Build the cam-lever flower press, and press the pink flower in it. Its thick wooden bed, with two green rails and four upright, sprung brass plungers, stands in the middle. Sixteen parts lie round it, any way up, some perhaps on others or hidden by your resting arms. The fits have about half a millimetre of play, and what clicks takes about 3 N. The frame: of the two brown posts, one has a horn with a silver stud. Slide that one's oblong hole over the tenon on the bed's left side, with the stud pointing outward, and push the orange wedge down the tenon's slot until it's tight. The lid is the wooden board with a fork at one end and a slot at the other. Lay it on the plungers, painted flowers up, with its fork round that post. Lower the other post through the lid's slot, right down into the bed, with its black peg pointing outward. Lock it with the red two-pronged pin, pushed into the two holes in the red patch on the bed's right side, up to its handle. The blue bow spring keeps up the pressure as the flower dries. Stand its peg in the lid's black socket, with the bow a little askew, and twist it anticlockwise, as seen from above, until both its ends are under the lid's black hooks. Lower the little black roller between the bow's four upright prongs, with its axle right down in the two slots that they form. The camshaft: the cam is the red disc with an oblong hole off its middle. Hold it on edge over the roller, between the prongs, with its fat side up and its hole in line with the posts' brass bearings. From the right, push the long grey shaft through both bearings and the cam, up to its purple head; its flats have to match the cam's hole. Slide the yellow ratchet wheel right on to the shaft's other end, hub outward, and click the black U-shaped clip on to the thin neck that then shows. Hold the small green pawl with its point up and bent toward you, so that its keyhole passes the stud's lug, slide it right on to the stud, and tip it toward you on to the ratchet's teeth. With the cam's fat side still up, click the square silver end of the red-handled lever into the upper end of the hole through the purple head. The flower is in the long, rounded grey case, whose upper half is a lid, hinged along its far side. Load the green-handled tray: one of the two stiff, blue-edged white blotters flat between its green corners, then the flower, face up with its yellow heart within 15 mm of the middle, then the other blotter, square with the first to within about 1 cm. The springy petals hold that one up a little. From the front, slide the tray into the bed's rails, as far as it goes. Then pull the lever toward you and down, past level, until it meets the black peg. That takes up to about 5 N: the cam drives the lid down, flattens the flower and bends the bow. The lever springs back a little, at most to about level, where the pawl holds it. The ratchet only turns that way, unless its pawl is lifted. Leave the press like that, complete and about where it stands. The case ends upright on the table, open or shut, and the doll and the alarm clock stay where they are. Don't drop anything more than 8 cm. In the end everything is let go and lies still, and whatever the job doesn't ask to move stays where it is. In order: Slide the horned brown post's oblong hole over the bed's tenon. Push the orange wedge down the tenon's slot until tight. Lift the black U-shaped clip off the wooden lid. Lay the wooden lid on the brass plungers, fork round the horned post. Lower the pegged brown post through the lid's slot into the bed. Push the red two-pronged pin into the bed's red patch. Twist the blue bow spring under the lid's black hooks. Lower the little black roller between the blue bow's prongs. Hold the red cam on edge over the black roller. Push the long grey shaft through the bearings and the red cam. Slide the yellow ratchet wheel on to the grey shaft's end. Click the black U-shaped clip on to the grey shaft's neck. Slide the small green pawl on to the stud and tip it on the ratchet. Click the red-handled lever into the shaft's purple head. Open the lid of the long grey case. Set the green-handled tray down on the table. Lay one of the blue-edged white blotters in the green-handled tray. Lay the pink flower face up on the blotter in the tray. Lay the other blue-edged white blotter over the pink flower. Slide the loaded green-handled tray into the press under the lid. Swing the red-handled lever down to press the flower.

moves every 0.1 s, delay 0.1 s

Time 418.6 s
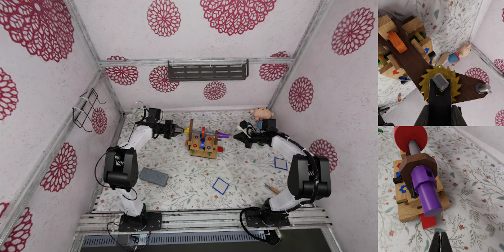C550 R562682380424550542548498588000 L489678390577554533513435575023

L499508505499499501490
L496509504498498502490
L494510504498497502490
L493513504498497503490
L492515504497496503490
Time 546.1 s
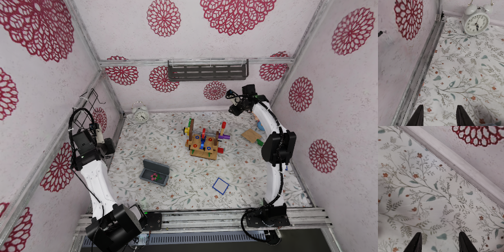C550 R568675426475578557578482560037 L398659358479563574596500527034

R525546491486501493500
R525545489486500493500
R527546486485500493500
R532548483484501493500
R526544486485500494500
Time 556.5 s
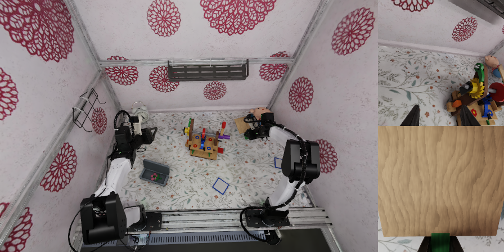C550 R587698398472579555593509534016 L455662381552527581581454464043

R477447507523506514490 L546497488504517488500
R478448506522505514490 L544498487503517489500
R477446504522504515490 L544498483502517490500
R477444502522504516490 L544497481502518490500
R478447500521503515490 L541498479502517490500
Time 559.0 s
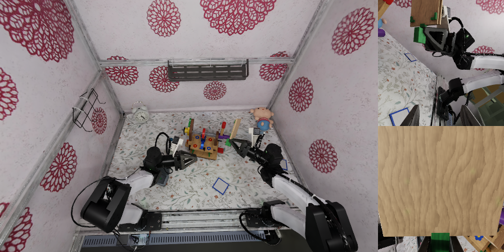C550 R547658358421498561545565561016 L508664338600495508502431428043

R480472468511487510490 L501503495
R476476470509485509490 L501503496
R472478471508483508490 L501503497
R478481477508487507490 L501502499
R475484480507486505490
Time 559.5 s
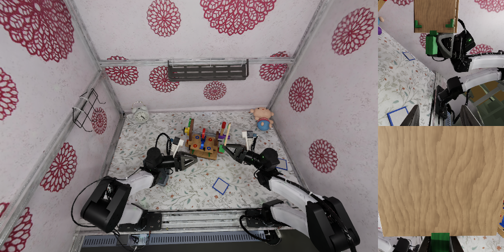C550 R536657347409493540524569568016 L508664336600495506501431428043

R471483482507485505490
R475483486508487504490
R475481489509488504490
R478479492510490505490
R476480493510490505490
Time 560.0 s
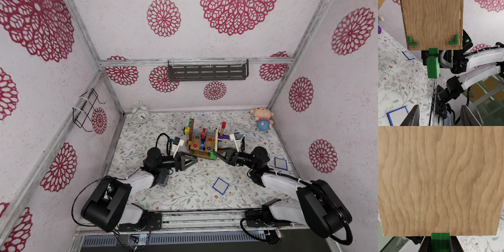C550 R525661343403495522512572568016 L508665337600495506501431428043

R480482494509492504490
R488479495510496505490
R491478496510497505490
R491480496510498505490
R491481497510498505490
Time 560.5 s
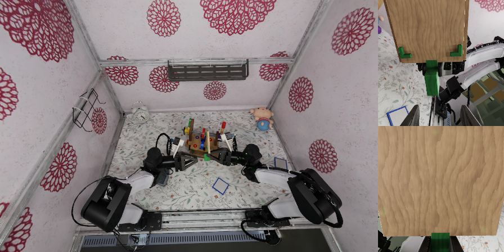C550 R519662341401496512505574567016 L508665337600495506501431428043

R491482497510498505490
R492481498510499505490
R492480498510499505490
R493480498510499506490
R495480499510500506490
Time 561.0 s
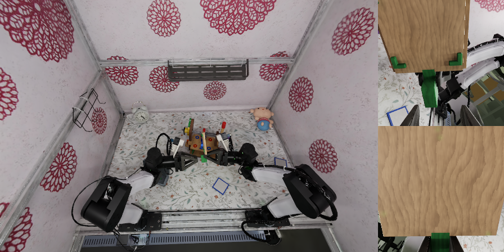C550 R515664340400497507502574567016 L508665337600495506501431428043

R498480500510501506490
R499477500511502506490
R500476500511502506490
R500477500511502506490
R500477500510502506490
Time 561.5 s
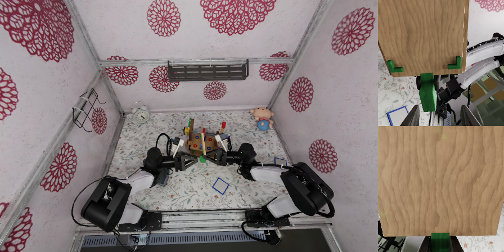C550 R515664340400497506502574567016 L508665337600495506501431428043

R500479499510502505490
R500482499508502504490
R501487500506502503490
R501493501503502502490
R501498502
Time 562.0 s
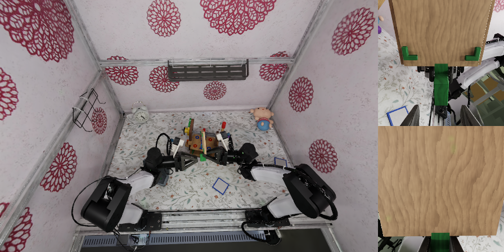C550 R514659340401492506499568573016 L508665337600495506501431428043

hold
R500502501
hold
R500502500
R500502500
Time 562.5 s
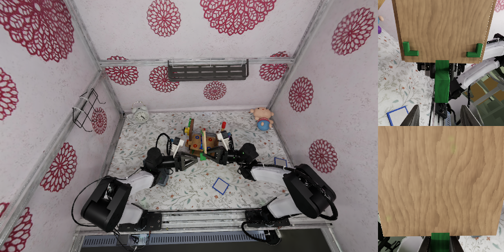C550 R514658340401491507499568573016 L508665337600495506501431428043

R500502500
R500502499
R500502499
R500502500
R500502500
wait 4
L504499501501499501500
L509498501
L509498501
L510495503
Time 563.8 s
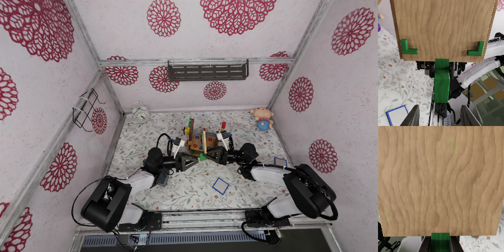C550 R514659340401492507499568573016 L510666335600497505501430429043

L510493506502498500500
L511493506503498500500
L511493506503498500500
L511494506502498500500
L511494506
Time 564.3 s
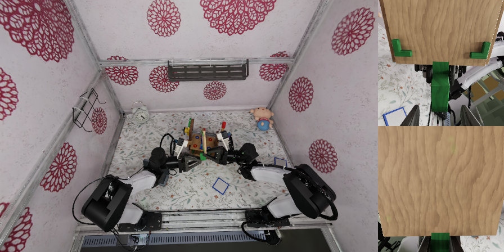C550 R514659340401492507499568573016 L513665336600497505502430429043

L509494506
L506494506503498500500
L504494505503499500500
L503493505503499499500
L503493504
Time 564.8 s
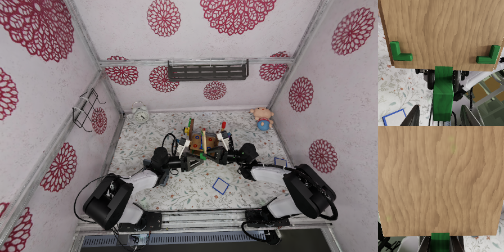C550 R514659340401492507499568573016 L515666336600498506503430429043

L503493504
L502493503
L501495501
L500498500
hold
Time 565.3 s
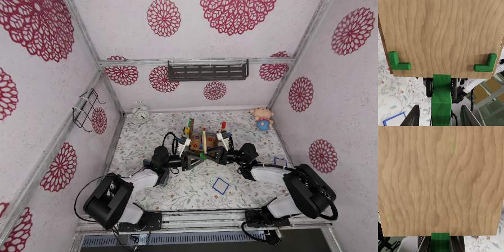C550 R514659340401492507499568573016 L515664337600497506503431428043

hold
L500499500500500500460
L500499500500500500460
L500499500500500500480
L500499500500500500485
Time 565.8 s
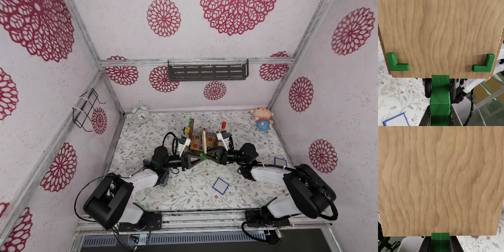C550 R514659340401492507499568573016 L515664337600497506502431427016

L500500500500500500485
L500500500500500500485
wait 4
R500500499500500500514
R500500499500500500514
R500500500500500500512
hold
hold
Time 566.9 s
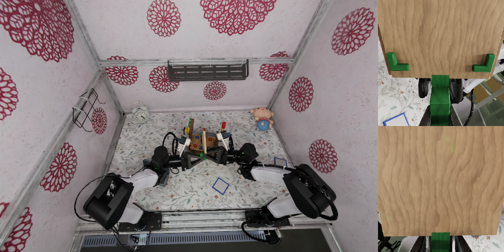C550 R514659340401492507499568573028 L515664337600497506502431427016

hold
R506501500
R511501500
R515502500
R512500500
R510499499
R509499498
